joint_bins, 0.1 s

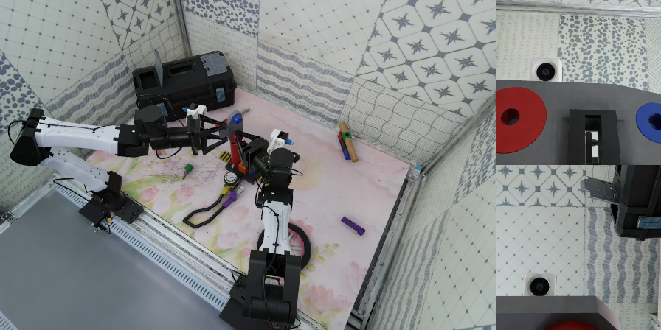R joints 25 74 42 32 -45 89, 296 -36 299, 33 94 0, 0 0 -100, 36. L joints -50 65 45 20 0 -91, 264 2 335, 64 -76 -1, 3 2 100, 53. Camera -131 -339 964, 46 30 -84, 54 -84 0

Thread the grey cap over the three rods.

128 128 128 128 128 128 0 127 128 129 127 127 129 151
